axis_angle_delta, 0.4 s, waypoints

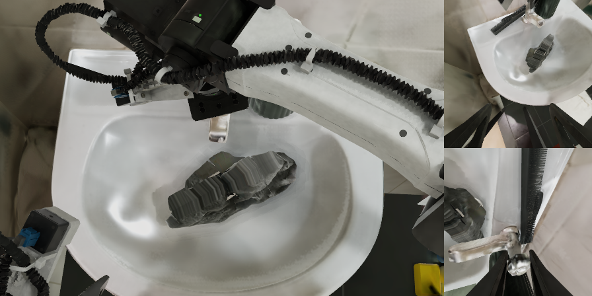R 414 27 59, 31 -13 -94, 95 4 31, 34. L 217 238 85, 48 -43 -76, -66 -75 1, 87. Camera 148 77 663, 27 -6 -96, -21 -98 0

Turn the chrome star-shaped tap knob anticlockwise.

right position: 0.0 -1.1 0.0; rotation: -0.56 0.06 0.83 27.1; gripper: 0.0
left position: 0.0 0.0 0.0; gripper: 8.8
